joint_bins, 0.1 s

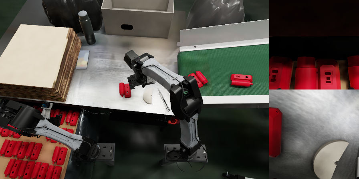R joints 36 116 96 -66 8 21, 343 -9 104, 15 -7 -99, 24 -97 10, 88. L joints 71 128 52 -2 43 72, 219 516 -75, 69 -8 -72, -11 -99 1, 75. Camera -106 30 889, 47 0 -88, 1 -100 1

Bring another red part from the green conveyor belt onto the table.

119 119 123 124 129 109 237 138 120 126 111 129 141 204
